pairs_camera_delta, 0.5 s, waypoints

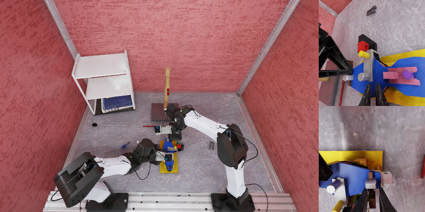R 66 189 900, -25 64 73, 0 -75 66, 18. L 30 249 855, 72 1 69, 2 100 -4, 8. Camera 901, 1 -63 -77

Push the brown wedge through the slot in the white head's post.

R: position x=+19 y=-9 z=-12 rotation rx=-0.7 ry=+2.6 rz=-2.3 grip=-1 | L: position x=-3 y=+6 z=+2 rotation rx=-1.2 ry=-1.5 rz=+0.7 grip=+1
